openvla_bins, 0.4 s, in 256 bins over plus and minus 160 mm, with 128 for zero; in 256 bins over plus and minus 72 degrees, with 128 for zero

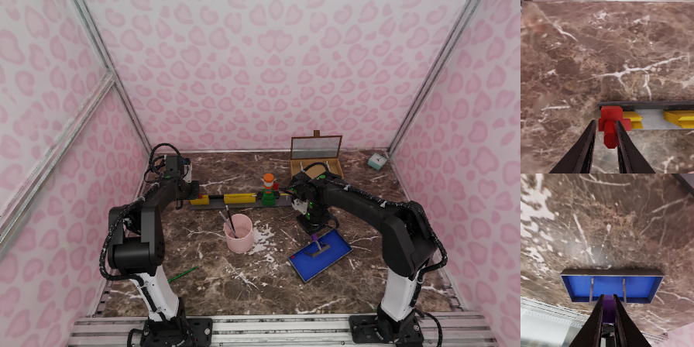R 175 197 864, 4 69 73, 87 -39 32, 14. L -269 70 978, 1 14 99, 100 -3 0, 29. Camera 883, -1 -63 -77

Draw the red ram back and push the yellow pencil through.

128 128 128 128 128 128 0 128 128 128 128 128 128 76
